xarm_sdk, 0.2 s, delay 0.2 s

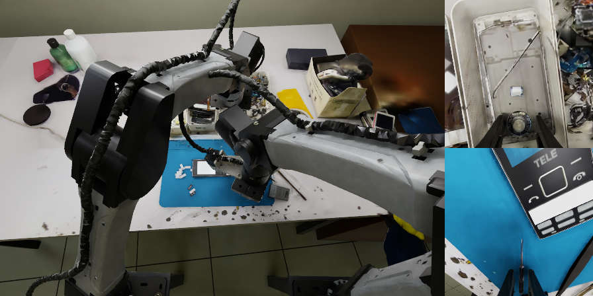R 229 -49 20, 0 0 -100, 90 -43 0, 17. L 470 -2 33, 40 -3 -91, -9 -100 -1, 35. Camera 54 14 552, 47 1 -88, 2 -100 0
right.set_servo_cartesian([229.3, -49.3, 20.1, 179.7, 0.0, 64.4])
right.set_gripper_position(152)
left.set_servo_cartesian([469.7, -2.3, 32.5, -179.5, -23.9, -5.3])
left.set_gripper_position(318)

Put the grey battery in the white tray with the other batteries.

right.set_servo_cartesian([228.4, -50.4, 25.3, 179.9, 0.6, 64.7])
right.set_gripper_position(156)
left.set_servo_cartesian([469.4, 2.8, 67.0, -181.1, -27.3, -4.8])
left.set_gripper_position(312)
